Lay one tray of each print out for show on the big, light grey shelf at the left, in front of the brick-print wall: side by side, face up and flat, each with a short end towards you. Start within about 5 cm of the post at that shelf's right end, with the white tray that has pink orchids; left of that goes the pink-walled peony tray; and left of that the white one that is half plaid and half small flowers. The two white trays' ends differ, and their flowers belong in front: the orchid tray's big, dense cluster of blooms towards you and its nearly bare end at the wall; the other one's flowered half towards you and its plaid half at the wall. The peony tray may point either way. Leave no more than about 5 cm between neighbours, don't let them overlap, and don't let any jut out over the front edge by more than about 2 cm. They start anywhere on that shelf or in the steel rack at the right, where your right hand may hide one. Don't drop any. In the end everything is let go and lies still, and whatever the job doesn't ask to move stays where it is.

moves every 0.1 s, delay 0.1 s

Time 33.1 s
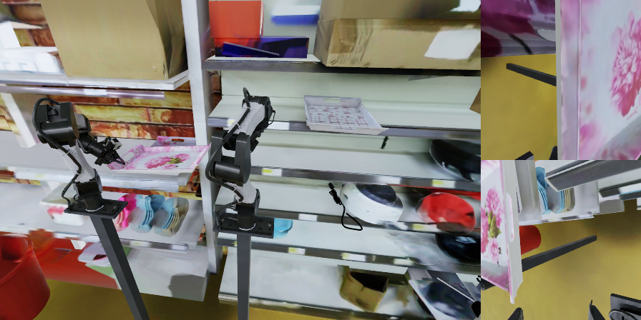C530 R492608450449576540574563475043 L368635470574567512567426497003

R535517490487517486500 L465485521519498492498
R530520488486514487500 L476484519518499494498
R531520487485515488500 L475486517517496495498
R534518488485518488500 L470487514514492495498
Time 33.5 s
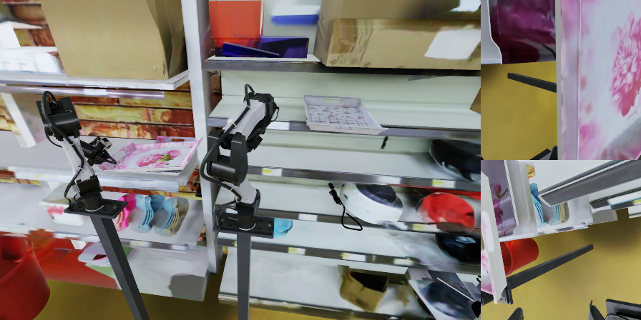C530 R497606452455577546573561470043 L358635471575564518565425495003

R537516489486520488500 L461490514512488494498
R532519487486517489500 L473488515512491494498
R536517487486519489500 L474486514511487495498
R542512488486523488500 L471485513510482496498
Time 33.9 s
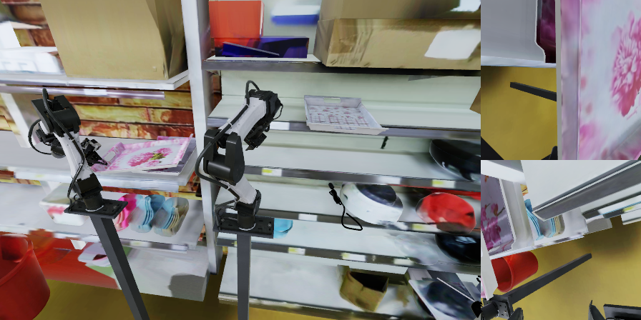C530 R502603453463577552571560463043 L348637471573562527565424500003

R547508488487526488500 L468482515507476495498
R549508486487528490500 L472479517506474495498
R550508485486530491500 L479477519505472495498
R550507484486530493500 L482473521506470496498
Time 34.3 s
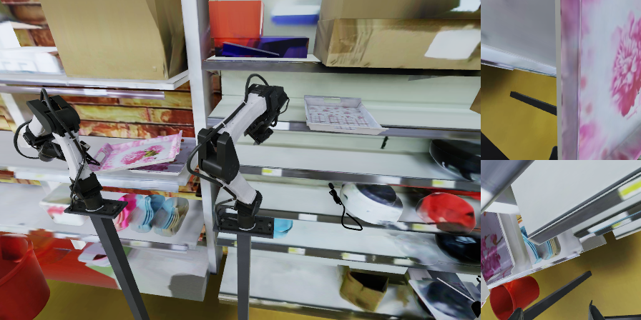C530 R510597454478576561567558453043 L340637471566564539565425513003

R551506482486532494500 L488469523508468497498
R552505480486533495500 L493468524508467495498
R552504478487534497500 L498469523509467491498
R553503477487534498500 L502470523509467489498
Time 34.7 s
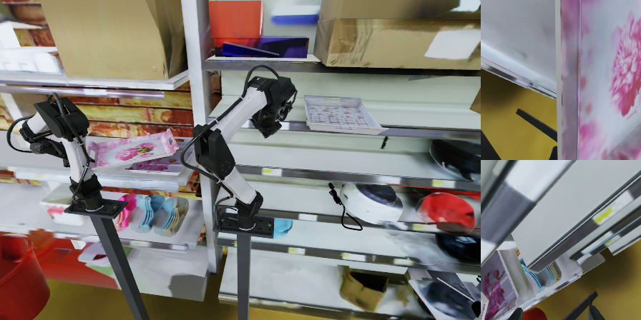C530 R521589454496573568556558441043 L336634474546571553566432532003

R552505475488534500500 L504471523510469488498
R551506474488534502500 L506471523510471487498
R549506473489533503500 L508473523511474486498
R549506472489532504500 L509476522510476486498
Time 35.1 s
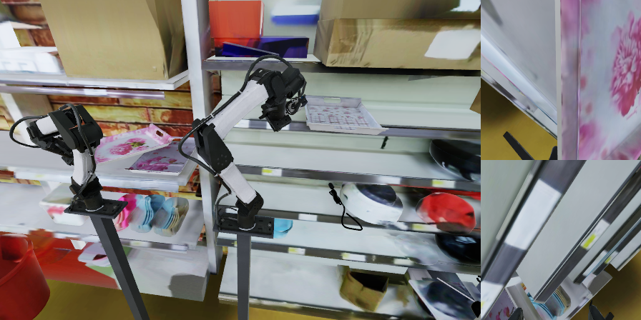C530 R532581452514570570540561432043 L334632478525571565555434551003

R548506471490532505500 L508480521509477487498
R547506471491532506500 L506484521508477488498
R547504471493531507500 L504489522506477489498
R548503471495531508500 L502493523505476490498
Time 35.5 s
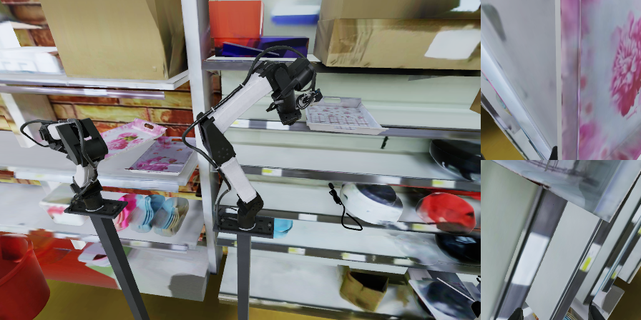C530 R543574449529567569524564427043 L335632484509569572539431561003

R536511475494525508500 L501492517505483491498
R536510477495523510500 L498497520504482494498
R541506477497524510500 L494501528504481498498
R538507477497523509500 L495498527505484499498
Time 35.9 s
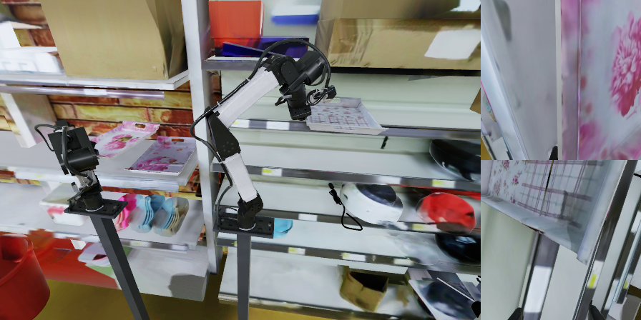C530 R553568447538563567511569429043 L336636491499569572523430568003

R534513478496522511500 L493508522502485499498
R534514478496521511500 L491516520501486501498
R537514477496521512500 L491522522500488503498
R530520479494519511500 L491510517502491504498
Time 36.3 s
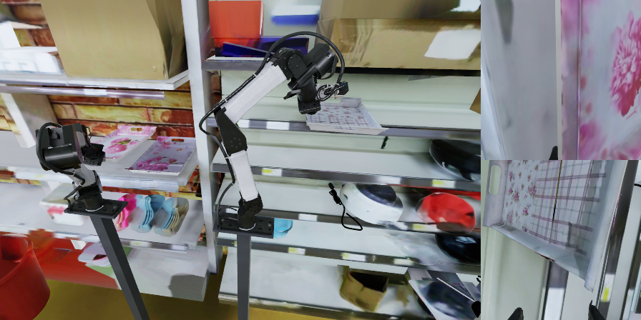C530 R561562446544560567501575433043 L337645497492572569512432572003

R523525480492517511500 L491507511502494504498
R518526480491515511500 L490503509504496505498
R519526480491515510500 L491504510504498505498
R518528480490514511500 L493502508502499504498
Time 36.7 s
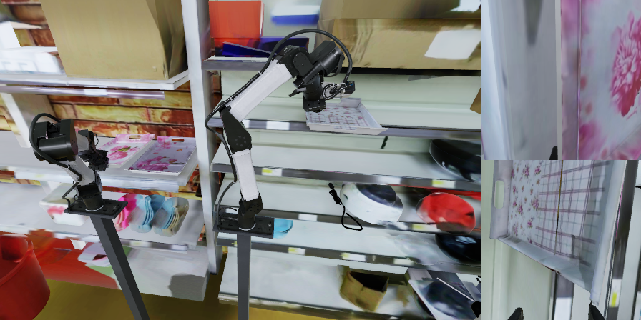C530 R565561446545559567496576436043 L336653498488574566507434575003

R517530481490514510500 L494503505501499504498
R517530482490514509500 L494505503500500504498
R517531483490513509500 L495507502499500503498
R517533483489513509500 L496507501498500503498
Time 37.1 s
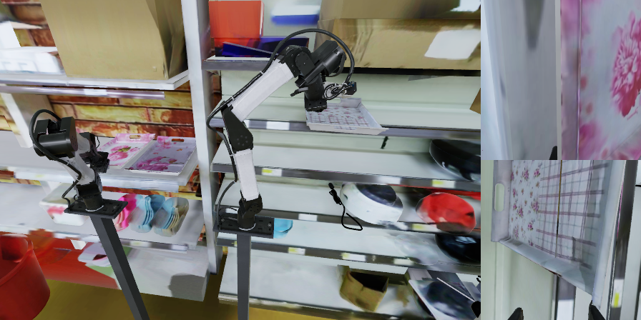C530 R566561446545559567494577437043 L336655499487573567508433574003

R516535484489512510500 L496508499498500503498
R516537485489512510500 L496509498498500503498
R517537485488512509500 L497511497497499502498
R516537485488512509500 L497511497496499502498
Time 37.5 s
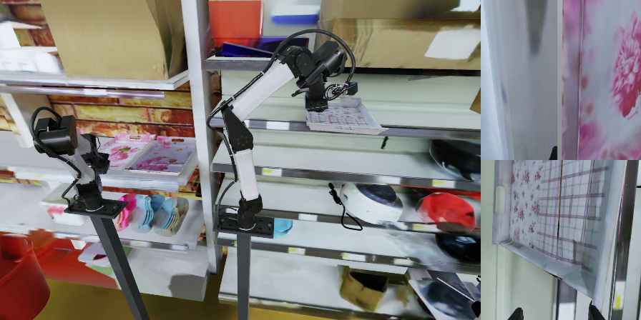C530 R567561446546558567494577437043 L335657500486572567509433574003

R514536484488512509500 L497509496496499501498
R514535483488513509500 L498508496497499501498
R513533482488513508500 L498507496497499500498
R513532482488512508500 L498507496497499500498
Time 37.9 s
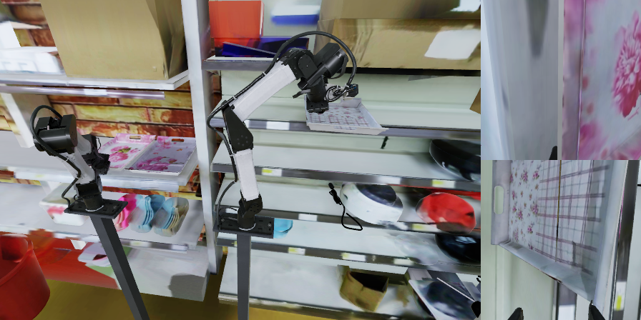C530 R568562447545558568493578437043 L335658500485572567510433574003

R512533481488512508500 L498506496497499500498
R512532481488512508500 L499506496497499500498
R512532481488512508500 L499506496497499500498
R512532481488512508500 L498506496497499500498
R512532481488512508500 L498506496497499500498
R512532481488512508500 L498506496497499500498
R512532482488512508500 L499506496497499500498
R512532482488512508500 L499506496497499500498
R512528482488512506500 L499506496497499500498
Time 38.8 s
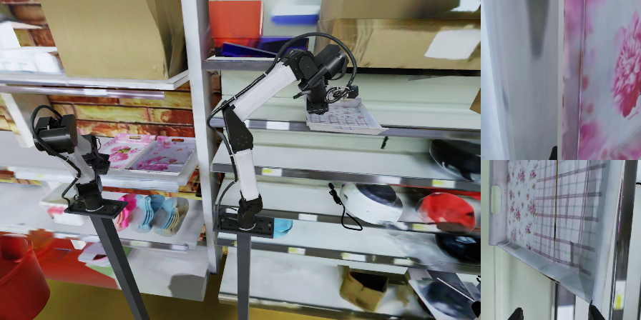C530 R568563447544559567492577437043 L335658500485572567510433574003

R511526482488511506500 L498506496497499500498
R511526482488511505500 L498506496497499500498
R511525483489511505500 L499505496497499500498
R511525483489511505500 L500505496
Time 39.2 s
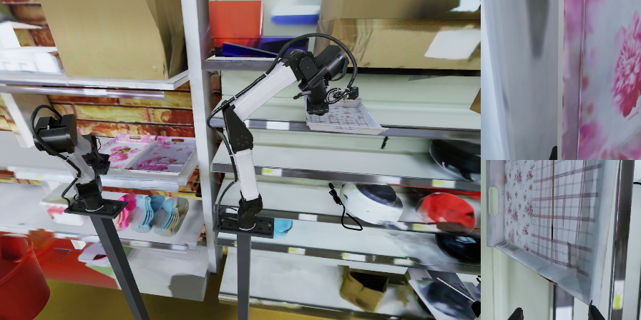C530 R568564447544560566491577437043 L335658500485573567510434574003

R510524483489511505500 L499505496
R510524483489510505500 L499505496
R510524483489510505500 L499505496
R510523483489510505500 L499505496
R510523483489510505500 L499505496
R511523483489510505500 L500505496
R511523483489510504500 L500505496
R511523483489510504500 L499505497
R510523483489510505500 L499505496
R510524483489510505500 L500504497
R511523483489510505500 L500504497
R511523483489510505500 L500504497
R511523483489510504500 L499504497
R510523483489510505500 L499504497
R510523483489510505500 L500504497
R511523483489510504500 L500504497
R511523483489510504500 L499504497
R510523483489510505500 L499504497
R510523483489510505500 L500504497
R511523483489510505500 L500504497
R511523483489510505500 L499504497
R510523483489510504500 L499504497
R511523483489510504500 L500504497
R510523483489510505500 L500504497
R510524483489510505500 L500504497
R511523483489510504500 L499504497
R511523483489510505500 L499504497
R510523483489510505500 L499504497
R517534478484514505516 L500504497
R524544472480518506516 L500504497
